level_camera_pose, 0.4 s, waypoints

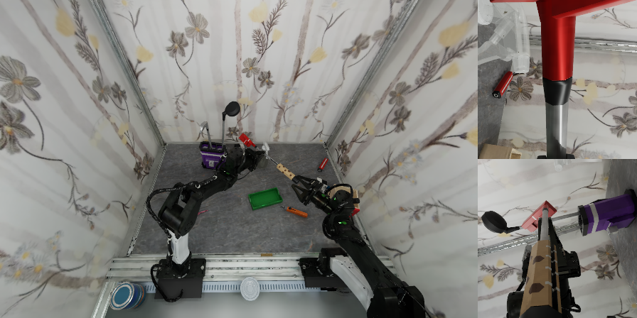R 260 652 401, -64 5 76, -15 97 -19, 54. L 119 643 555, 78 14 61, 10 -99 9, 10. Camera 897, 1 78 63, 100 -1 0
R565663350436505576485597481054 L530661389578514561510401509010

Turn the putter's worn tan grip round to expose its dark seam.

R565661351436503577484597484054 L530661389578514561510401509000
